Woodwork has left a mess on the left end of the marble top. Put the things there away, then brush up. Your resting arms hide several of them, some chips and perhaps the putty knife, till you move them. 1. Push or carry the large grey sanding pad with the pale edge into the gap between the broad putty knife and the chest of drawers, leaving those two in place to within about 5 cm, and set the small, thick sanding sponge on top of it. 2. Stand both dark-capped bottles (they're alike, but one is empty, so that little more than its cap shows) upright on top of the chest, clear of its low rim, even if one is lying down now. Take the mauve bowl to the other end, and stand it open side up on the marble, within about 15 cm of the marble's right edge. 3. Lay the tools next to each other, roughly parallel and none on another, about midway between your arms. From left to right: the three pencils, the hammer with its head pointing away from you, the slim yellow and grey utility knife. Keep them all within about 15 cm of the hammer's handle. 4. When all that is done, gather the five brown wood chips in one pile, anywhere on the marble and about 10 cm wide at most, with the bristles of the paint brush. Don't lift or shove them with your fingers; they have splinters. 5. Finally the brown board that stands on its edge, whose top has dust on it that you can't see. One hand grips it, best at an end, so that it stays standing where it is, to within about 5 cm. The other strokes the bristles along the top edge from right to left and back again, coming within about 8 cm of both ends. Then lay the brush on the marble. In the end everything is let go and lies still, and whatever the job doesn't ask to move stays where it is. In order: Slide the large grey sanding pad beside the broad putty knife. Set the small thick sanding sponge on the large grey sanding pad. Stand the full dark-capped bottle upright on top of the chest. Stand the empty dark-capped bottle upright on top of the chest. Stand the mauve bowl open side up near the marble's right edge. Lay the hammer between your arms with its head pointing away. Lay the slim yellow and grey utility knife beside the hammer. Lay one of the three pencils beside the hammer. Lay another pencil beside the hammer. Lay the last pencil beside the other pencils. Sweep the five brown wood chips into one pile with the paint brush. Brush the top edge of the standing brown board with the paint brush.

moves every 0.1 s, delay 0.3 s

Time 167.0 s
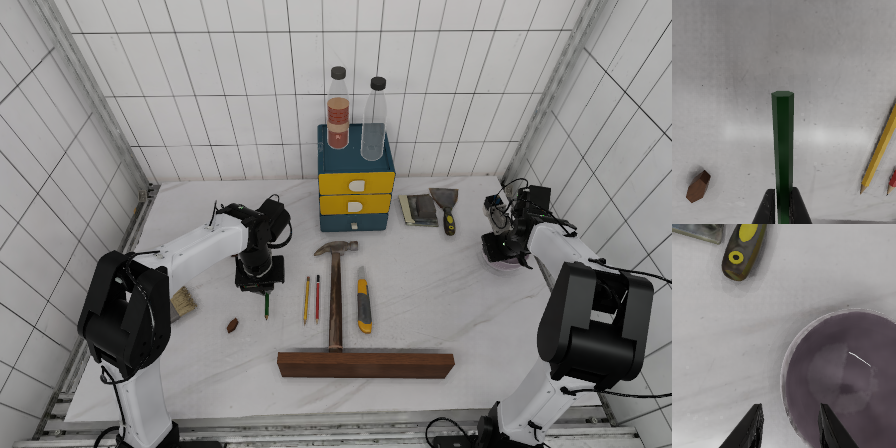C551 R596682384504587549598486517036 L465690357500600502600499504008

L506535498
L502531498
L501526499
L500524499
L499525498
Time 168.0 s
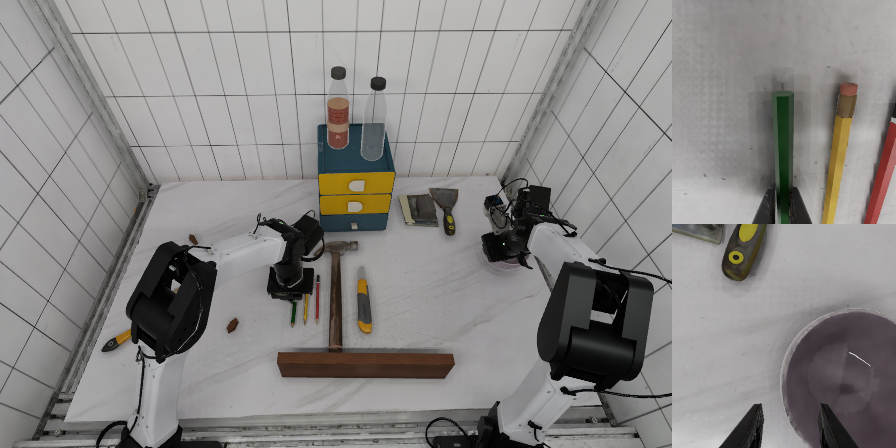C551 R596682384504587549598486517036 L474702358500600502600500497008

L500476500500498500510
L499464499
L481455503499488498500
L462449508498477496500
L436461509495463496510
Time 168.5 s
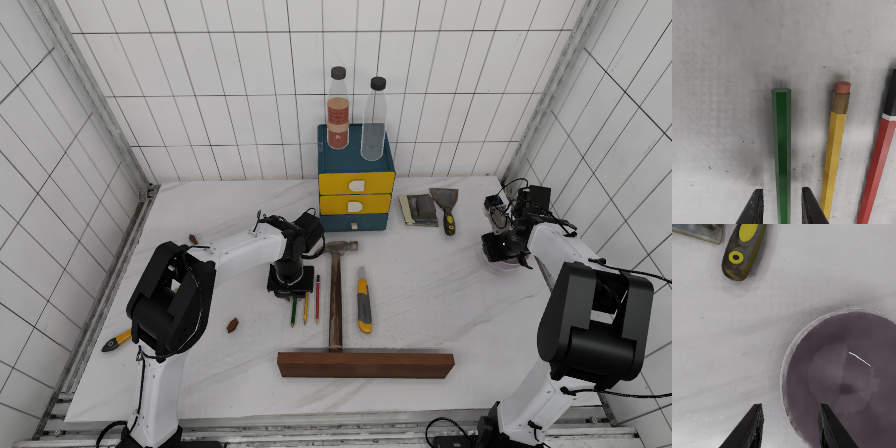C551 R596682384504587549598486517036 L474698358500600501600500497022

L419476508493452496510
L415487500492448495511
L418493492492446494507
L425493486493446493510
L429490485495446492506
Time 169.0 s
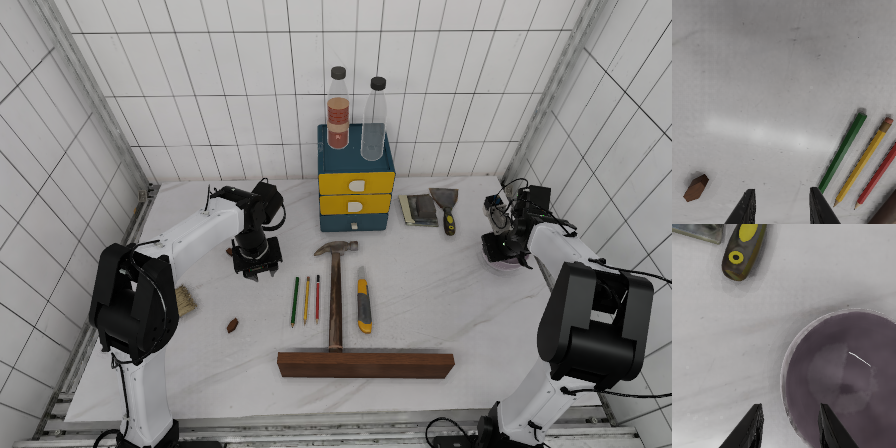C551 R596682384504587549598486517036 L449684365503600501591497541034

L432490480496445492509
L434491475496445492506
L438492469495445491510
L442493466496445491507
L447494462496446491505
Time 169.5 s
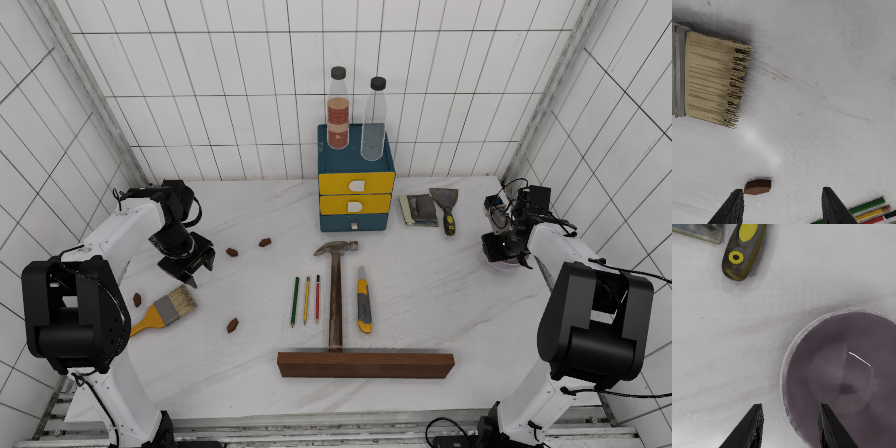C551 R596682384504587549598486517036 L416680360509600501542495591049

L451495459496446490500
L459496462497450491500
L465498464498453491500
L479507472498464493500
L488516479499472494500
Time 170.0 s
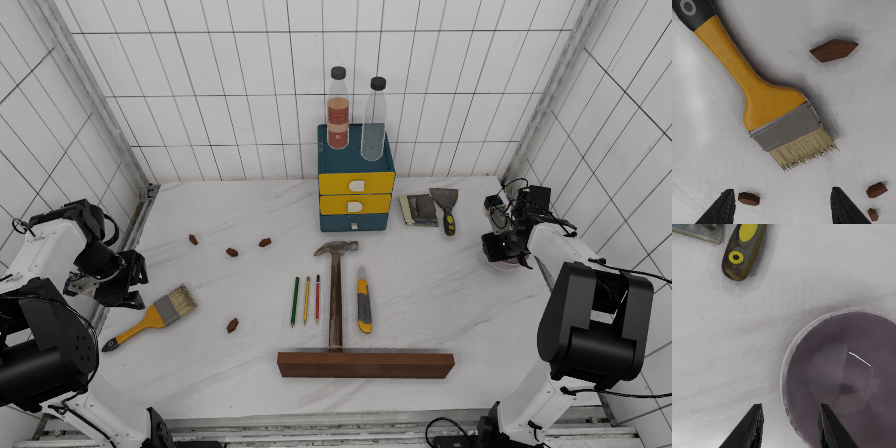C551 R596682384504587549598486517036 L387677345513599508466497594056

L498520490500483495500
L502519499501490497500
L503511504502495498500
L502506504502496498500
L503504502501497498500
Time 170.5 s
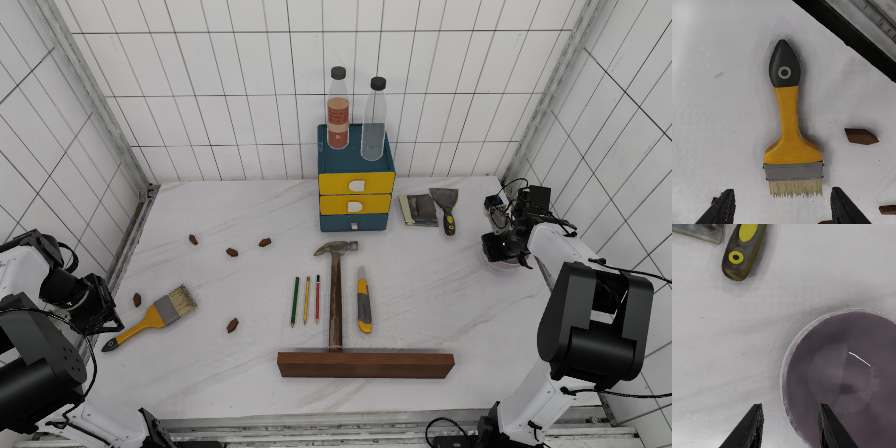C551 R596682384504587549598486517036 L382682337515598509442501581056

L504504501501498498500
L504504500500498497500
L505504499500498497500
L505504499500498497500
L505504499500498497500
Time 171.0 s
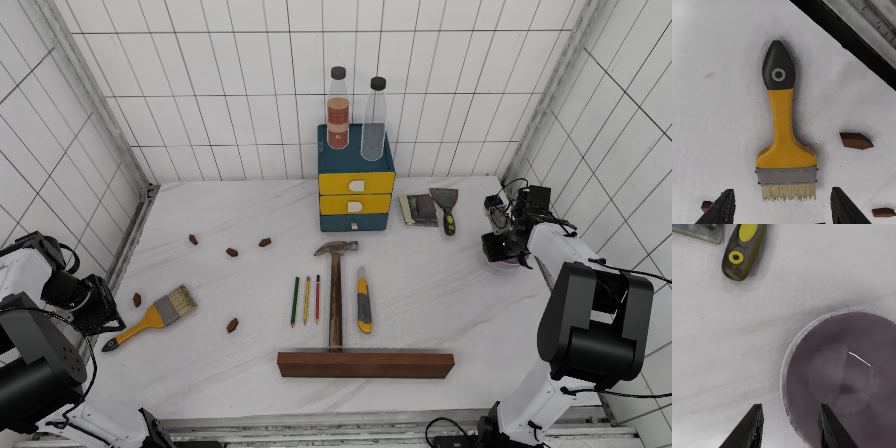C551 R596682384504587549598486517036 L381682338514598511441499580056

L505504499500498497500
L505504499500498497500
L505504499500498497500
L504503499
L503502499
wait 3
